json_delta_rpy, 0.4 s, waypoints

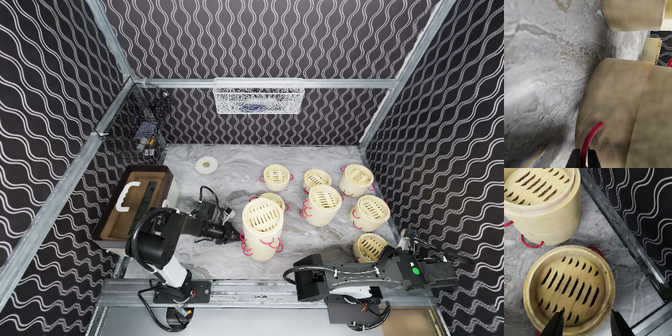R 104 -432 139, 60 -36 -72, -50 -87 2, 38. L 194 104 27, -6 -88 -48, -1 -48 88, 7. Camera -115 57 895, 62 0 -79, 0 -100 0

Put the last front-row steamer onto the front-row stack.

{"right": {"position": {"x": -3.0, "y": -33.3, "z": -24.0}, "rotation": {"roll": -0.6, "pitch": -2.1, "yaw": -5.3}, "grip": 0.42}, "left": {"position": {"x": 0.0, "y": 0.0, "z": 0.1}, "rotation": {"roll": -0.1, "pitch": -0.1, "yaw": 0.0}, "grip": 0.05}}
